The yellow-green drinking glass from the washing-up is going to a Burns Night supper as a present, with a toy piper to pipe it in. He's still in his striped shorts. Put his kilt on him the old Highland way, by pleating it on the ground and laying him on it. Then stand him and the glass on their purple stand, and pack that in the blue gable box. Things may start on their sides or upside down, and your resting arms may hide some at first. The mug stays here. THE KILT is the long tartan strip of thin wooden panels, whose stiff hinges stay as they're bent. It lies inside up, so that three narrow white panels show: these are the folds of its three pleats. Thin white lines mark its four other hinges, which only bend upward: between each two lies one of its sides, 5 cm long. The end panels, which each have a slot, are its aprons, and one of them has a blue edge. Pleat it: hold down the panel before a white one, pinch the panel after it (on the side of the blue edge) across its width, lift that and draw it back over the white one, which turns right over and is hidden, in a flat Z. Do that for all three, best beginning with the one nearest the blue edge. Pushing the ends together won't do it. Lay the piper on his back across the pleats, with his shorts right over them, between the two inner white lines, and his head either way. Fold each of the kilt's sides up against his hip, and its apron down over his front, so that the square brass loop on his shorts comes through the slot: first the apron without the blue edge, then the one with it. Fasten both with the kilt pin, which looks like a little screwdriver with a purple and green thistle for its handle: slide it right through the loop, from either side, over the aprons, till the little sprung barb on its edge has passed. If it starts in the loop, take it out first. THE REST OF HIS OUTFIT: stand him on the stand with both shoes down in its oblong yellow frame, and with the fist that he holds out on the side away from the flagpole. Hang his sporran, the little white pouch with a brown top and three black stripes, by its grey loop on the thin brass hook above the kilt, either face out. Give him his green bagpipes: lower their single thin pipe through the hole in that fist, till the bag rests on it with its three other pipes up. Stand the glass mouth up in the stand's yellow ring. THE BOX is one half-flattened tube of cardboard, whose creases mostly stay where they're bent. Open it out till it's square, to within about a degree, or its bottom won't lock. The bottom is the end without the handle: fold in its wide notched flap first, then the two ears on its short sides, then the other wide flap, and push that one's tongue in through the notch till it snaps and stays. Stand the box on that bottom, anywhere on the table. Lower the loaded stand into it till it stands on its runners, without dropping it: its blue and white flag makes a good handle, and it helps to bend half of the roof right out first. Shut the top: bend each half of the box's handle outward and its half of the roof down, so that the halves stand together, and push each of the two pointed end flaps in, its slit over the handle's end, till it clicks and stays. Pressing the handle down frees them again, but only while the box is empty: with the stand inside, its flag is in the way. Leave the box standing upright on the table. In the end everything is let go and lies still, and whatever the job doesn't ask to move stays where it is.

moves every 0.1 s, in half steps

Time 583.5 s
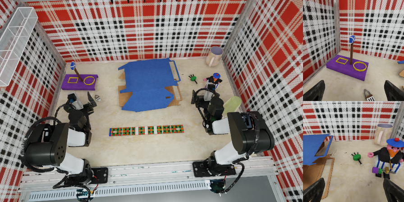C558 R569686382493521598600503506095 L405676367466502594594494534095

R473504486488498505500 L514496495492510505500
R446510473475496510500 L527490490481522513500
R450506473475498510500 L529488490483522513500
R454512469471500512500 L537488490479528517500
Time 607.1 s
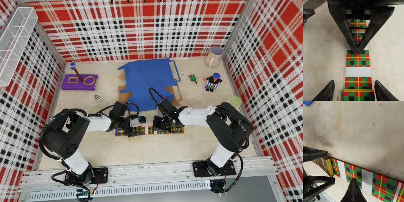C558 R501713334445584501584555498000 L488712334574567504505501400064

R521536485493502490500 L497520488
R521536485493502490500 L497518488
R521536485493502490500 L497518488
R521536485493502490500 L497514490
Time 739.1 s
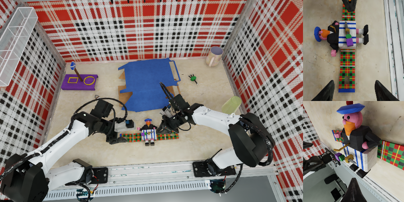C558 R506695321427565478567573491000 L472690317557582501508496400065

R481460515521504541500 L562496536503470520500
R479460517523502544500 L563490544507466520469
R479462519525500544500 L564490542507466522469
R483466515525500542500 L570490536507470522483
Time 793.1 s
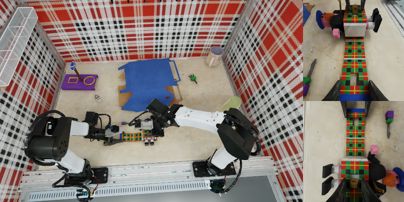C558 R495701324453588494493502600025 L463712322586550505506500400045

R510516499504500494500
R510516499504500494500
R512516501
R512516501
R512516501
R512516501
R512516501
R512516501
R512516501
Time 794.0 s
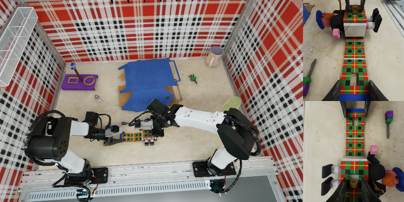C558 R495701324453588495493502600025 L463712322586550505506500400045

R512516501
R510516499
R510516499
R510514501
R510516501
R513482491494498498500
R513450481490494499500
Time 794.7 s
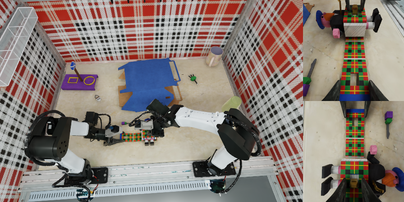C558 R496700324454589495492502600025 L463712322586550505506500400045

R517432479490494499500
R517414483492496503500
R511422489485510513500
R511438489475522518500
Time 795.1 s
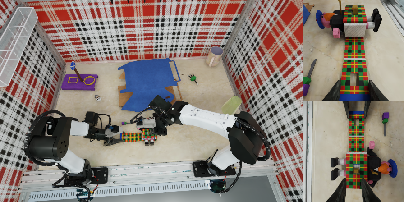C558 R499692324454588494495504600025 L463712322586550505506500400045

R507456486465530522500
R505468484460536524500
R507474482458538525475
R503474484460538530475
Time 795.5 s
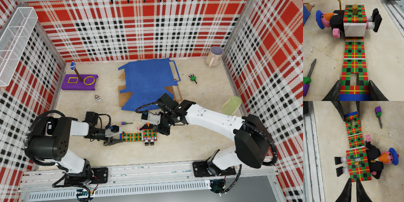C558 R503691323447585491514519597005 L463712322586550505506500400045

R499470490460536534491
R497468492460534534500
R494470494458532533500
R495470492458530535500
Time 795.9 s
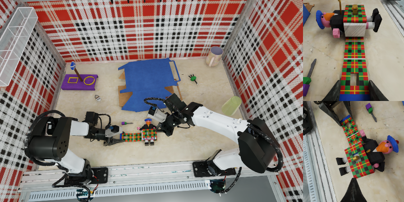C558 R506692323438578489532537587000 L463712322586550505506500400045

R497472492458528535500
R497472492460526536500
R496472494460526536500
R496472494462526538500
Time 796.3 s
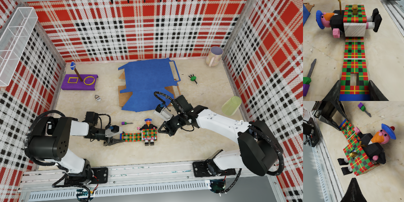C558 R509694323429569487542556571000 L463712322586550505506500400045

R498472494462526538500
R496472496462524538500
R494470498464524538500
R494472500464524538500
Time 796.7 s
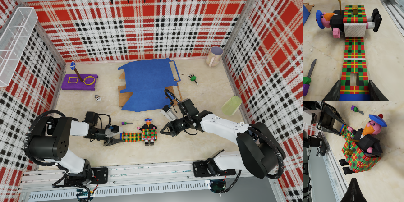C558 R511696322420560488547573550000 L463712322586550505506500400045

R500480500462522536500
R504488502460520538500
R504494502460516538500
R502500498458514537500
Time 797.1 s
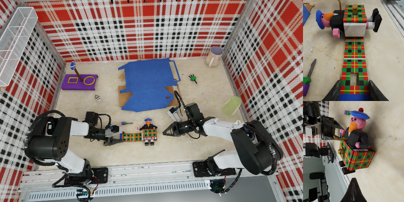C558 R515701322413549490546586524000 L463712322586550505506500400045

R496496498462510536500
R490490501468510536500
R482488507484506527500
R473488512499504518500
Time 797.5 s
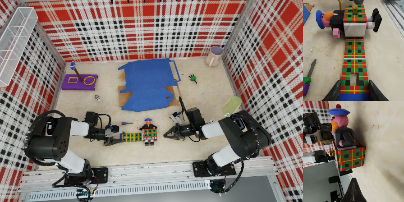C558 R515706322409541491540591503000 L463712322586550505506500400045

R467480514507498514500
R467482510509496513500
R470488506507498510500
R472490504505498508500
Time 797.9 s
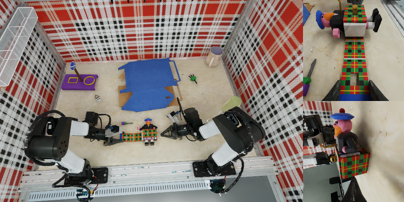C558 R511706323408539492538592504000 L463712322586550505506500400045

R478488503505498508500
R480488505505496508500
R478488503505496508500
R478490501506496506500
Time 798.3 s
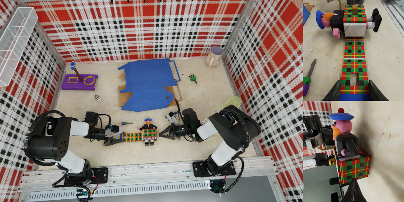C558 R509707323408539492538592504000 L463712322586550505506500400045

R482488503505496508500
R488484505505496508500
R494484508509496509500
R495480512511496509500
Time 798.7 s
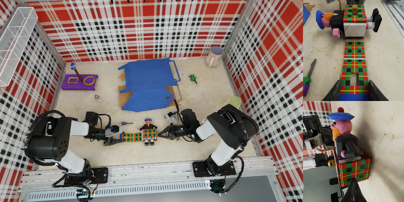C558 R508707323408538493538592504000 L463712322586550505506500400045

R495480512511496509500
R494482508511494509500
R494480508511494509500
R494482508511494509500
R494482508511496509500
R494482508509496509500
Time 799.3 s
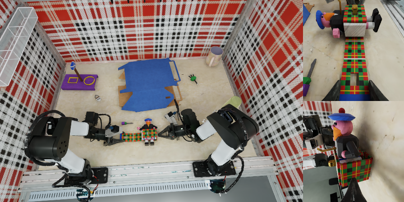C558 R508707323408538493538592505000 L463712322586550505506500400045

R494482506509496509500
R494482504507494508500
R494484504508494506500
R494484504508494506500
R494484504508494506500
R496484504508494506500
R494484504508494506500
R494484504508494506500
R494484504508494506500
R494484504508496506500
R494484504508496506500
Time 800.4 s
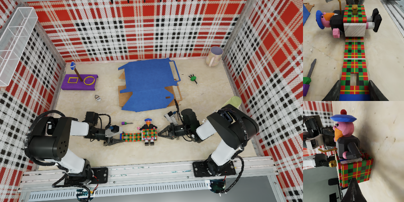C558 R508707323408538494538592506000 L463712322586550505506500400045

R494484504506494506500 L502484500499500516490
R494484502505494508500 L506470502498500534490
R494482502505494508500 L506458504497498548490
R494482502505494508500 L506456504491496554490
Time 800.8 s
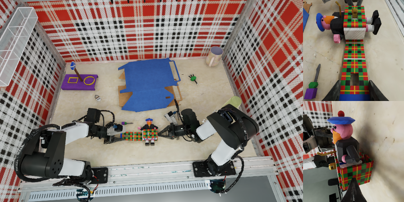C558 R508707323408538494538592506000 L465706323578562506504505400045

R494484502505494508500 L502464500486490557490
R494482502505494508500 L504468500486488559490
R494482502505494508500 L504470498486488561490
R494482502505494508500 L504472498486488561490
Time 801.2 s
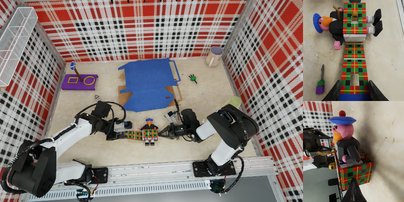C558 R508707324408538494538592506000 L468700323558582504503503400045

R494482502505494508500 L508474499488488559490
R494484502505494508500 L510476499490488560490
R494484502505494508500 L512476501492488560490
R494484502506494506500 L514476501494490560490
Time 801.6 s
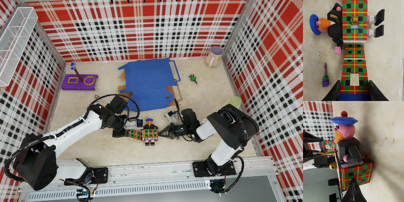C558 R508706324408538494538592506000 L473694323529596502503501400045

R494484500506494506500 L516478501496490560490
R494484500506494506500 L518478503496490560490
R494484500506494506500 L520480503498490560490
R494484500506494506500 L522480503498490558490
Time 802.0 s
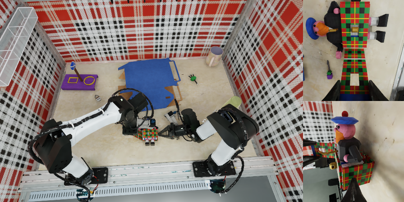C558 R508706324408538494538592506000 L479691324505600500503500400045

R494484500506494506500 L522484503501492556490
R494486500506494506500 L518486503501492550490
R494486502506496506500 L514490503501492542490
R494488502504496504500 L510490505504494534490
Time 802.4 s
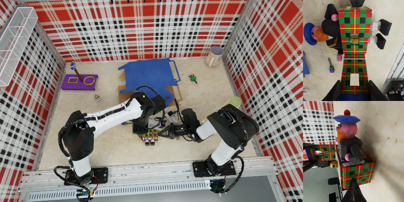C558 R508706324407537493537593507000 L484690324482598499504499400045

R494488502504496504500 L508492504504494530490
R494490502504496504500 L506492504504496528490
R496490502 L506492504504496526490
R496492502 L506492504504498526490
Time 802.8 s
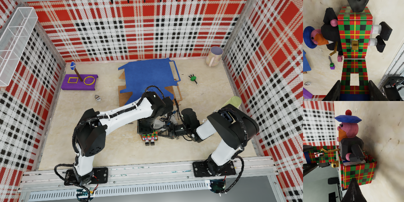C558 R508706324407537493536593508000 L487689324471596498505499400045

R496492502 L502492506505498522490
R496492502 L498492506505498516490
R496492502 L494492506505498512490
R496492502 L494494504504498506490
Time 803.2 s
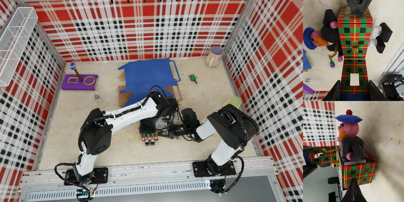C558 R508705324407536493536593508000 L488689324467594498505499400045

R496494502 L496498502500500504490
R496494502 L496498502
R496494502 L494498504
R496494502 L494498502
R496494502 L496498502
R496494502 L496498502
R498494504 L496498502
R498494504 L494498504
R498496502 L496498502
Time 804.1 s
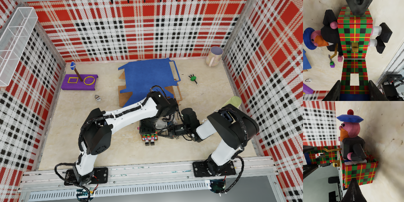C558 R508705324407536492535593509000 L488689324467594498505499400045

R498496502 L496498504
R498496502 L496498502
R498496504 L496498504
R500498504 L496498502
R500498504 L496498502
L496498502
L496498504
L496498504
L496498504
L496498502502500504540
L496498502502500504540
L496498502502500504528
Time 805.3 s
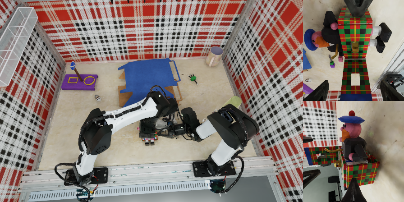C558 R508705324407535492534593510000 L488689324467594498505499400083

L494498504
L494498504
L494500504
L494500502
L484504499501500488500
L474508498500500470500
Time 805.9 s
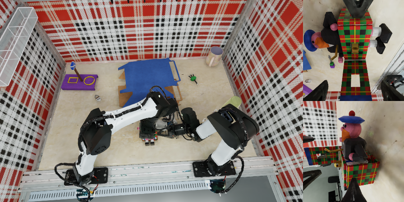C558 R508705324407535492534593510000 L487690323468595497506499400084

L466508496501500456500
L474498504504500442500
L487496509508504440500
L495502510507506444500
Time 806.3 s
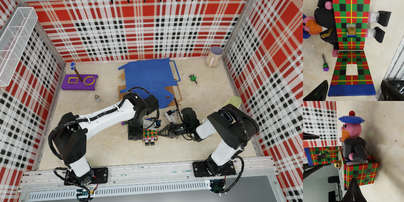C558 R508705324407535492534593510000 L478691322491599496508497400084

L503504510507508456500
L505504510506508462500
L505502510506506466500
L500500506506506468500
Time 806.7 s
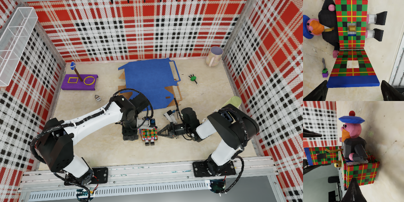C558 R508705324407535492534593510000 L477692322507600497507496400084

L498498506508504468500
L502496506508504474500
L506496506505504480500
L510496507505506486500
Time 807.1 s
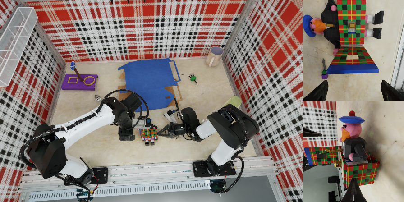C558 R508705324407535492534593510000 L475692322516599498506497400084

L508498506505504490460
L506498504504504492460
L504498504502502494460
L504498502502502494479
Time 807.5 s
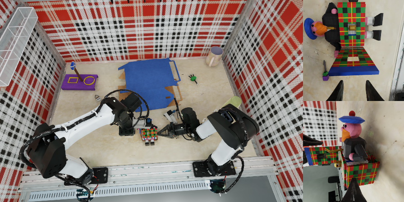C558 R508705324407535492534593510000 L476692322517599498505497400031

L502498502502502494489
L502498504502502494500
L502498504504502494500
L502498504504500494500
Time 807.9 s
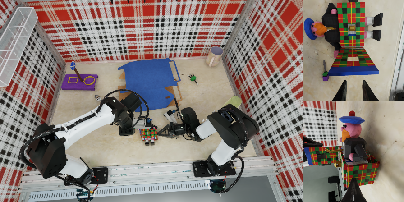C558 R508705324407535492535593510000 L476692322517598498505497400026

L500498504504500498500
L496496506506498502500
L496496506
L498496508506500502500
L498496508
L498496508
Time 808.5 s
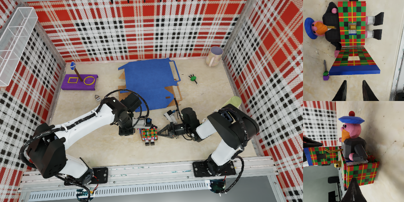C558 R508705324407535492535593510000 L476692322517599498505497400026

L498496508
L498496508
L500496506
L500496506
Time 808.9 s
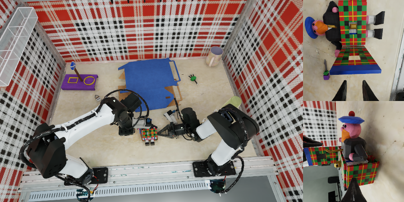C558 R508705324407535492535593510000 L475692323516599499505498400026

L500496506
L500494506
L502496506
L502496506
L500494506
L500496506
L500496506
L502496506
L519496511506498496500
L537496518510498497500
L547498519510496497500
L551502517508496497500
L549504515506494496500
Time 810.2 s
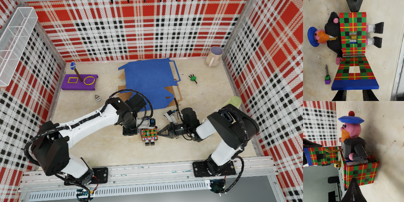C558 R508705324407535492535593510000 L480692323516599500505499400026

L547504515506494496500
L554498509503496488500
L560494502499498478500
L554502497496498476500
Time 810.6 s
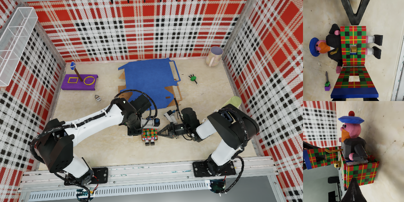C558 R508705324407535492535593510000 L486692323519598500506499400026

L551510493496498476500
L551516493496500474500
L551520493498500474500
L552520495498500472500
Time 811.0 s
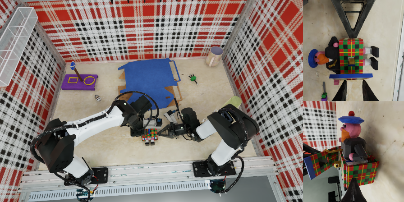C558 R508705324407536492535593510000 L491694322528596499506497400026

L554520499500500470500
L552522501500500470500
L550524501500500470500
L542518501501500476500
